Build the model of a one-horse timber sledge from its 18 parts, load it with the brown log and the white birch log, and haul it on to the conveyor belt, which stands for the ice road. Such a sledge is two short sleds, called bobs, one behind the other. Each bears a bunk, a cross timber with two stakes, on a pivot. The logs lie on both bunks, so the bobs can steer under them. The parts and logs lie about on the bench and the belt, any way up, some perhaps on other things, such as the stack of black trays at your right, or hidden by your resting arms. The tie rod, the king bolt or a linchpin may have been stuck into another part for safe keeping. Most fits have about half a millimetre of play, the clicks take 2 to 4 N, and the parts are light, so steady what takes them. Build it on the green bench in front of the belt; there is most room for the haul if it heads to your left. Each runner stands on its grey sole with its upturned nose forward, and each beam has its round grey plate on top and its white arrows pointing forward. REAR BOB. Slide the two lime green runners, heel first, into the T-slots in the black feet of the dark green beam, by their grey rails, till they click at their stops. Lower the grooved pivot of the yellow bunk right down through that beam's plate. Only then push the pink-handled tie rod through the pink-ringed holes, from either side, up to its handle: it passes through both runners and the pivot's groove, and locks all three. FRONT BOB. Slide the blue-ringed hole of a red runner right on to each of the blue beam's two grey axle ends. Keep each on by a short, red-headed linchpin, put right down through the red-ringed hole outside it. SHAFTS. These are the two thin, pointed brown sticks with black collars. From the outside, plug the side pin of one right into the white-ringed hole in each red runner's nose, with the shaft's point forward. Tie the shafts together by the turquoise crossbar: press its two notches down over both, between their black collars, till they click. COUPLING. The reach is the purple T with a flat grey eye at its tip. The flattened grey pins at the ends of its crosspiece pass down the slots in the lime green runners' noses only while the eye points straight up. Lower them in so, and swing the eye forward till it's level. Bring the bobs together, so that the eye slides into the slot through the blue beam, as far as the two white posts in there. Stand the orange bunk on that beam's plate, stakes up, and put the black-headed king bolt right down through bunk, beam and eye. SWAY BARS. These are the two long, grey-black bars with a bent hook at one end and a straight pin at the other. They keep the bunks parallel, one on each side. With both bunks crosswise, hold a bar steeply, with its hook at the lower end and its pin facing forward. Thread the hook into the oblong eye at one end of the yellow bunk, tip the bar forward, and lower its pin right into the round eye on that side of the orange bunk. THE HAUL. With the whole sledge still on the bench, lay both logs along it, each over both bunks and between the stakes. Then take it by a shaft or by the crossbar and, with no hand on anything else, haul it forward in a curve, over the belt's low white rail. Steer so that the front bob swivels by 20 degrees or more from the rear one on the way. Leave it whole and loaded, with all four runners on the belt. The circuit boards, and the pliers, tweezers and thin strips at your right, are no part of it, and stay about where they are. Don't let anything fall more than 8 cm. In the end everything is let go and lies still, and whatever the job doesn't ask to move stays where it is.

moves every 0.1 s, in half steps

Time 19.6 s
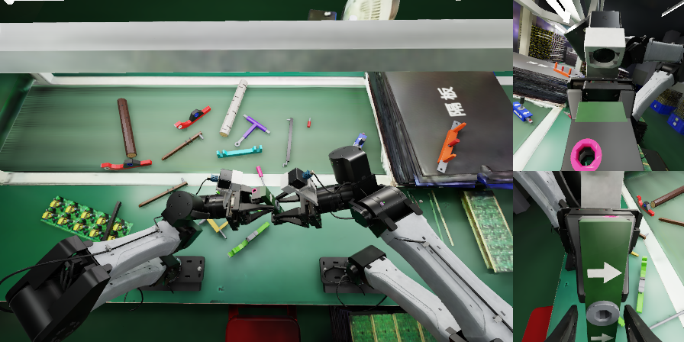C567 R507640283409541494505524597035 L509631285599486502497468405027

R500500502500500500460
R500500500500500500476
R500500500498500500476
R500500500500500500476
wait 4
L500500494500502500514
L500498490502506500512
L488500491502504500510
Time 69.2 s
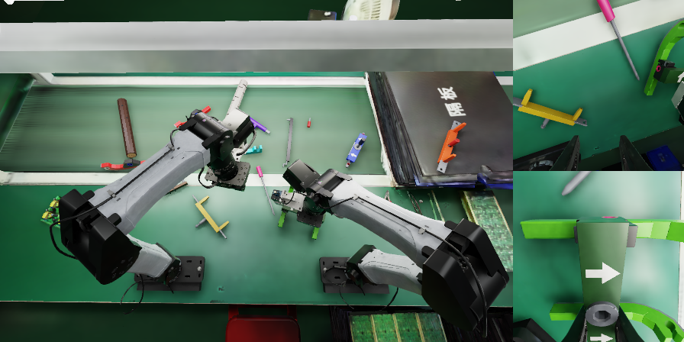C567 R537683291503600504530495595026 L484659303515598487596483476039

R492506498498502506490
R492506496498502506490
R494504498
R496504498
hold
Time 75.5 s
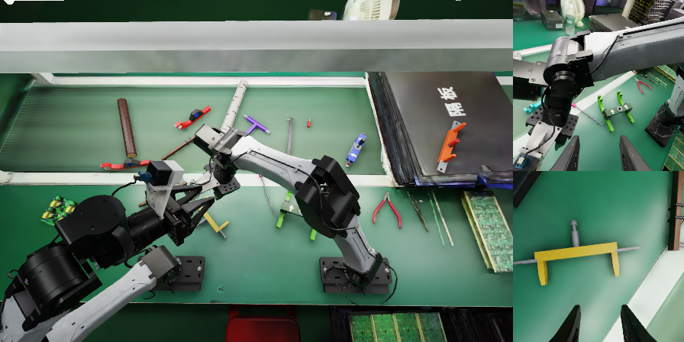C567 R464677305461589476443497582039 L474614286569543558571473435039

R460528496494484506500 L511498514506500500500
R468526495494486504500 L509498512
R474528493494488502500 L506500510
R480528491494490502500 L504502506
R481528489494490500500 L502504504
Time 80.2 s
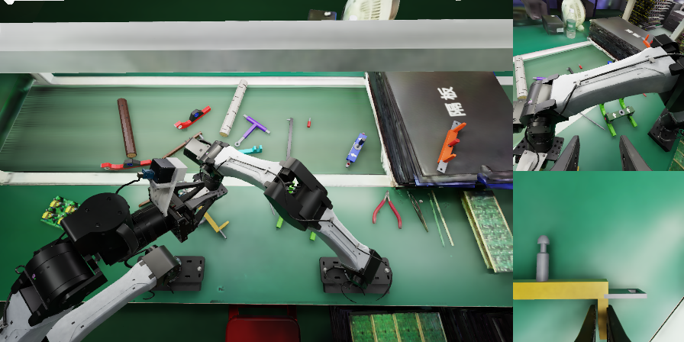C567 R451693304460586469434497575010 L475614288569541559571475435039

R500500502502500498489
R500500502500500498493
R500498502500500500493
R500498502502500500493
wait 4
R518476503508498492493 L474498505500486502500
R536452506515496481493 L446500510500470502500
R536450506515496481493 L446498510502470502500
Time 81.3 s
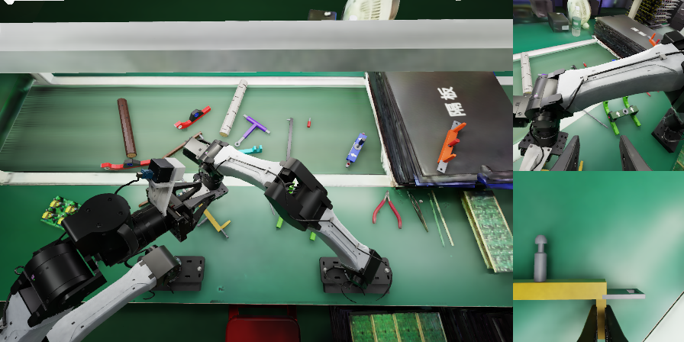C567 R454693305465589472434498575008 L473615289565543563575476439039

R550430500523494481493 L434492511504466500500
R554410494529490483493 L429490513504462500500
R548406492527488487493 L432488511502464500500
R554404490529488485493 L430486509504462500500
R564416491531488481493 L424486509504460500500
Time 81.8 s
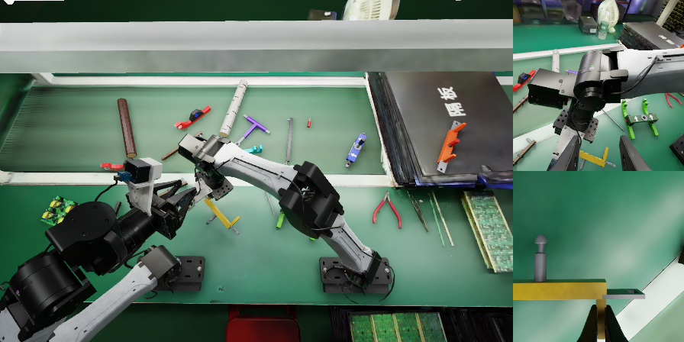C567 R461682305475596484431494572008 L463616291552544573585477453039

R560432491527490481493 L430488509504464500500
R564426491529488479493 L426486507504460502500
R566422491533488479493 L428486503504464502500
R560432491527488481493 L440486501504470502500
R564424491531488481493 L434488503506466502500
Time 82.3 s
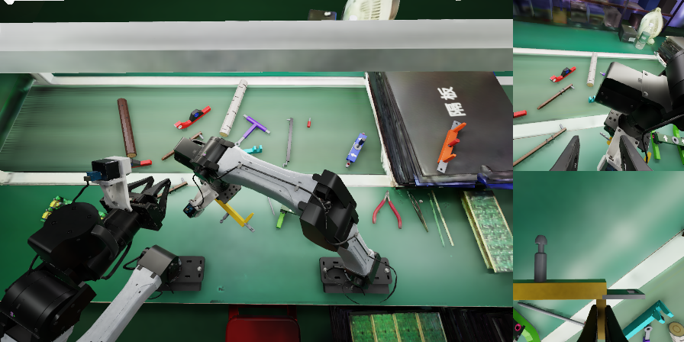C567 R471670305490599503425490566008 L447616295524545586596479484039

R568420495535488478493 L444486498506474504500
R558434495529490483493 L462486494506486502500
R562432495531490481493 L454486496506480504500
R568434499537488478493 L460484498506486504500
R578438497541488474493 L454484500508482506500
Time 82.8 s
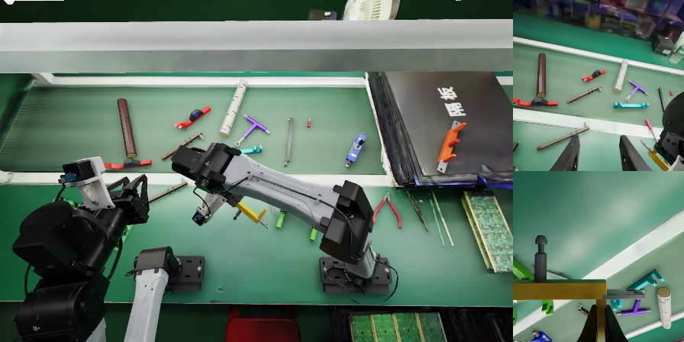C567 R480660304501598522420488559008 L431616297498546589597480512039

R580436496545486474493 L448482504508478508500
R580444498547486474493 L456484510506482508500
R580454502549488474493 L451488516504478508500
R580468502549488472493 L431486519504468508500
R576476505551488474493 L415486520506458510500
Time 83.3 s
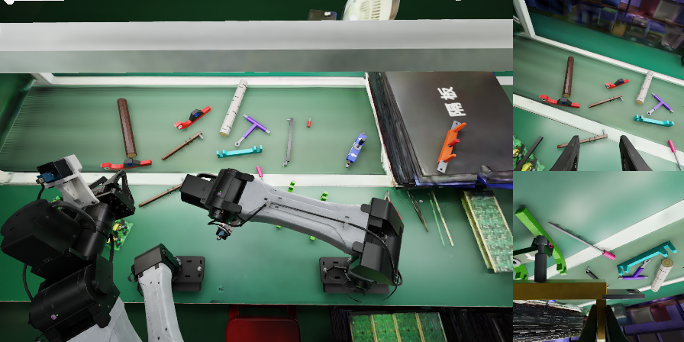C567 R494654301516587547413490548008 L420616298480545587594482530039

R574480505551490476493 L405488518506450508500
R574482505553490478493 L403488518506448508500
R572482507553490480493 L426484511508460508500
R570482505553490480493 L454482508508474508500
R562486505549490484493 L478482503508488506500
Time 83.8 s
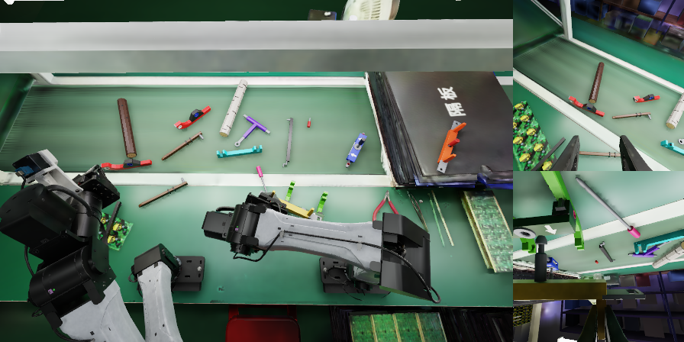C567 R509656299526568569407497538008 L407616300460545580585485551039

R552490504544490488493 L488482503508494506500
R540490504536492492493 L492486500506496504500
R528492505528494495493 L494486502506496504500
R520492505520496497493 L496490500
R518496503516496497493 L496492500
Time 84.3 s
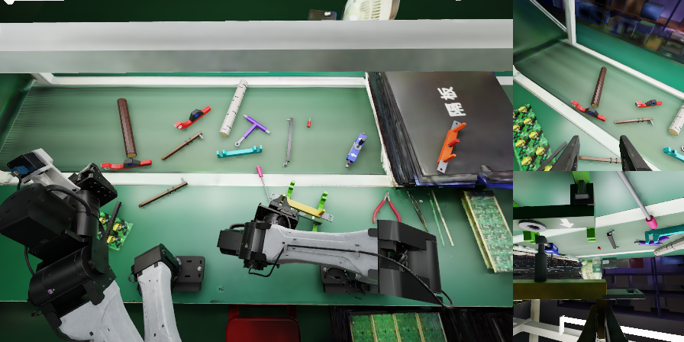C567 R515659298527555579406498534008 L406615301457542580583485553039

R516496503512496495493
R516498501510496496493
R514498501510496494493
R516500499510496494493
R514498501508496494493
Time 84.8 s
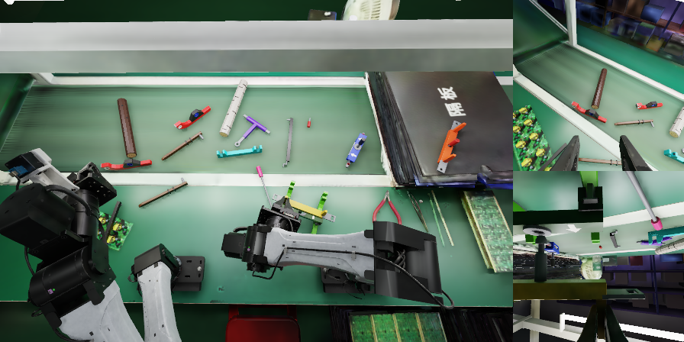C567 R517660298528552581406499533008 L406614301456541580583485553039

R512496501508496494493
R510494504506496494493
R508492504506496496493
R508492504506496496493
R508490504506498494493
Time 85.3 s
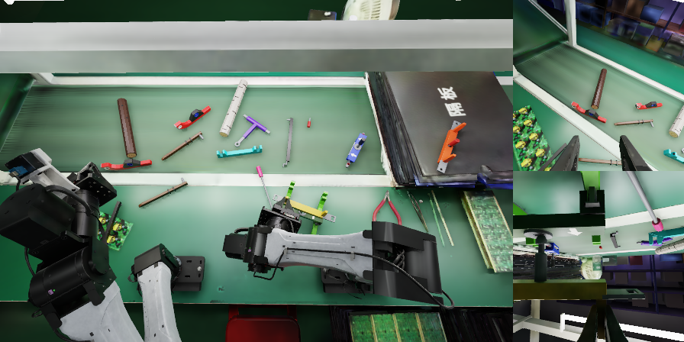C567 R517661298527552581405499533008 L406614301456541580583485553039

R508490504506498494493
R508490502506498494493
R508492502504498494493
R508494500
R506496500
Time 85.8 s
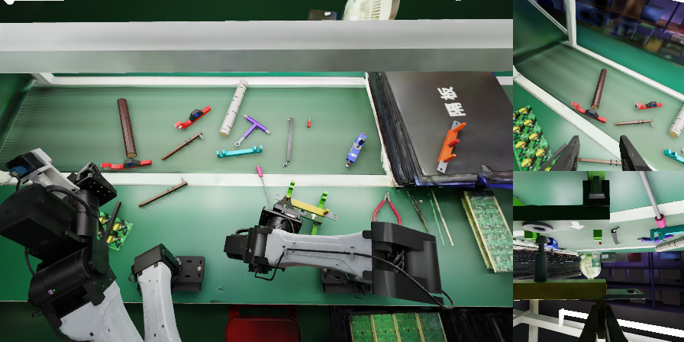C567 R518660298528549583405500531008 L406614301456541580583485553039

R502498500
R502498498
hold
hold
hold
